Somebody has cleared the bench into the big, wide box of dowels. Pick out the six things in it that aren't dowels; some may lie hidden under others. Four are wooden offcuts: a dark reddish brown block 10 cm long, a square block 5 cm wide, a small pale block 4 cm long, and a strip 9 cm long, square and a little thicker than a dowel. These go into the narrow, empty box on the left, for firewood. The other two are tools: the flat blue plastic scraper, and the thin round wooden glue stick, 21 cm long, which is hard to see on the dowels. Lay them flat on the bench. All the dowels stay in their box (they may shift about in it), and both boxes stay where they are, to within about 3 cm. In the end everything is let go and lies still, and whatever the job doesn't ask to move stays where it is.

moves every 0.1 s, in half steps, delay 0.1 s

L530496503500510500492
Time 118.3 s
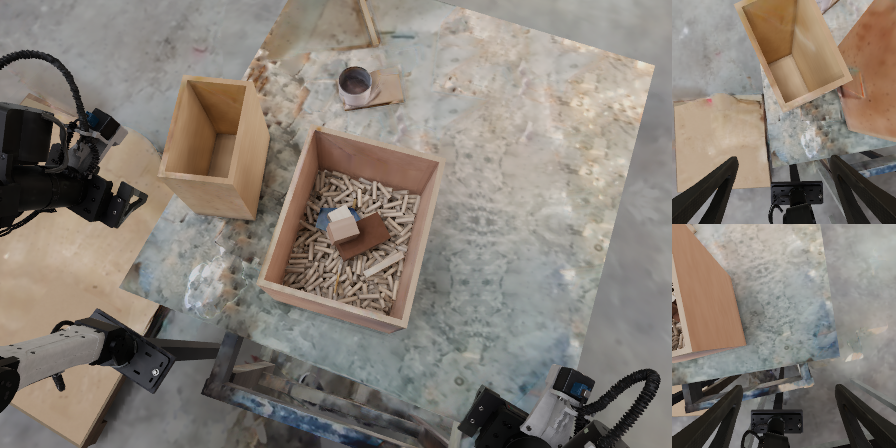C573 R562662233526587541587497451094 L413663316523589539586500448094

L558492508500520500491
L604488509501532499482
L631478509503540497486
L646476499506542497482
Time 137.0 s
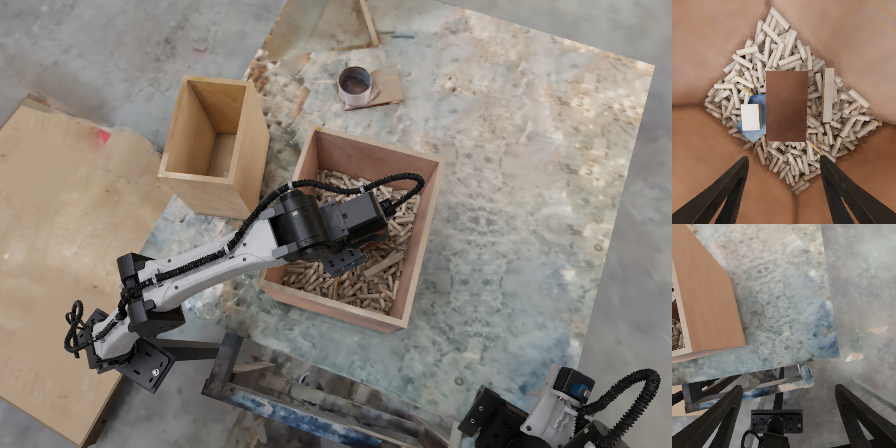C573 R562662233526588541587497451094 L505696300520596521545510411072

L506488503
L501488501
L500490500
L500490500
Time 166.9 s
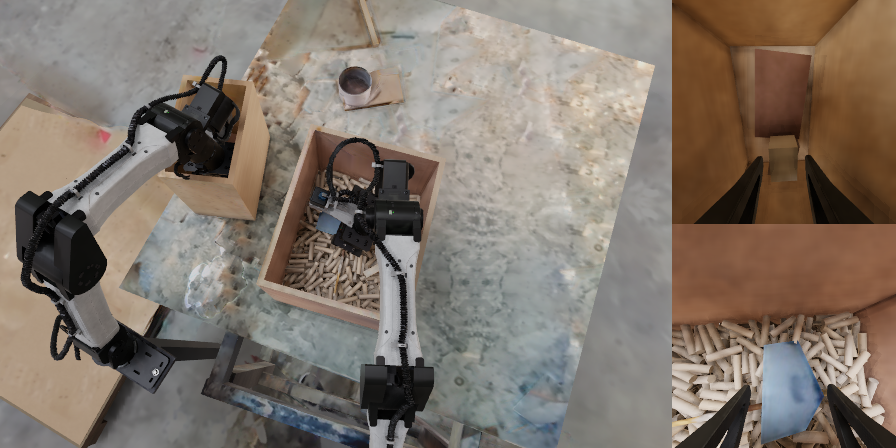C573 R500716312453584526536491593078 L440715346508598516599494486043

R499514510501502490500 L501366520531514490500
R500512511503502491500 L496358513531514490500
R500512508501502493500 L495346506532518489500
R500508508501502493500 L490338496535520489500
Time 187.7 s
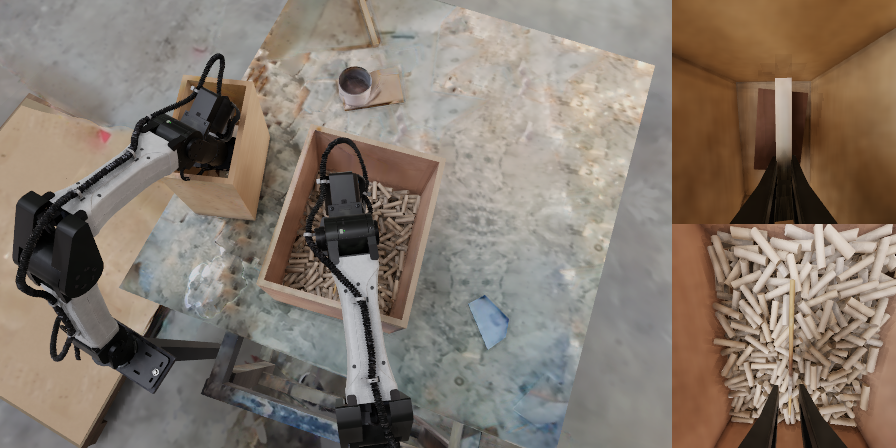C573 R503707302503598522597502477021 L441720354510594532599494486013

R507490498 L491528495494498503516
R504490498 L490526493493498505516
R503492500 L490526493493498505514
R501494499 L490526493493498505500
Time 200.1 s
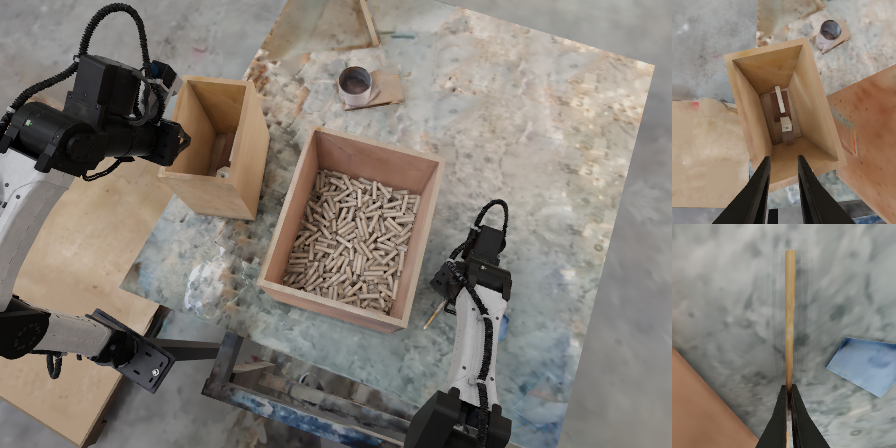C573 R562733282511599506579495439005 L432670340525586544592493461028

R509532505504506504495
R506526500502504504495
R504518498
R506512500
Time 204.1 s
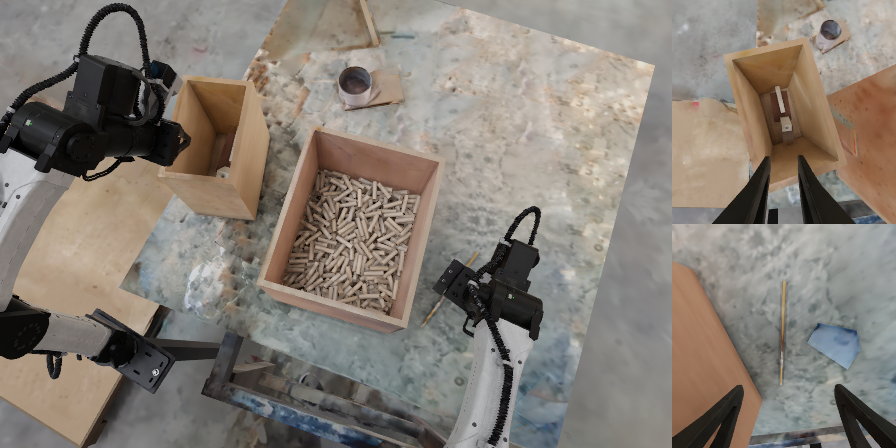C573 R563712278508598519581505441093 L432670340525586543592493461028

hold
hold
hold
hold
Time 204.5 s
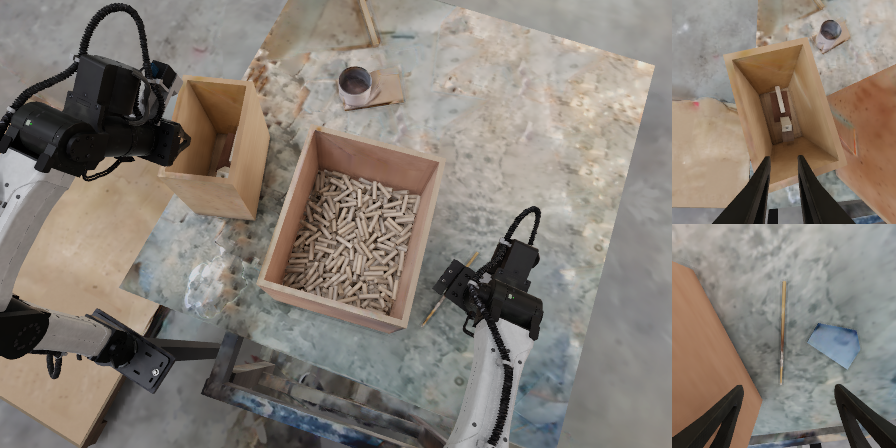C573 R563712278508598519581505441093 L432670340525586543592493461028

done
